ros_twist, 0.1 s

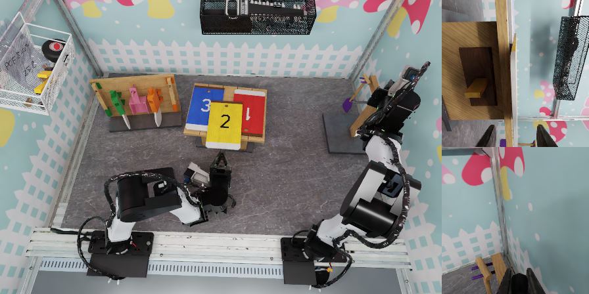R 447 -523 294, 91 -40 -10, -40 -92 -2, 14. L 261 -9 138, 100 -4 0, 0 -1 100, 37. Camera -139 -19 922, 48 2 -87, 4 -100 0

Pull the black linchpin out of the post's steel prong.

right_twist: {linear: {x: 0.003, y: -0.002, z: 0.005}, angular: {x: 0.00, y: 0.00, z: 0.00}}
right_gripper: {position: 0.011}
left_twist: {linear: {x: 0.000, y: 0.000, z: 0.000}, angular: {x: 0.00, y: 0.00, z: 0.00}}
left_gripper: {position: 0.037}
